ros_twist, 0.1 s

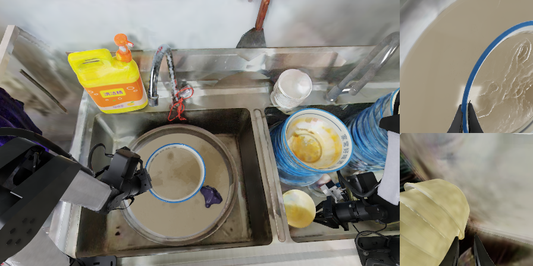R 99 -280 63, -2 62 -78, -48 -69 -54, 17. L 238 254 98, 31 -30 -90, 24 -90 38, 4. Camera 64 119 846, 41 -6 -91, -6 -100 4

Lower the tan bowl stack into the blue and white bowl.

right_twist: {linear: {x: -0.007, y: 0.004, z: -0.005}, angular: {x: 0.00, y: 0.00, z: 0.00}}
right_gripper: {position: 0.016}
left_twist: {linear: {x: 0.004, y: 0.000, z: 0.000}, angular: {x: 0.00, y: 0.00, z: 0.00}}
left_gripper: {position: 0.000}
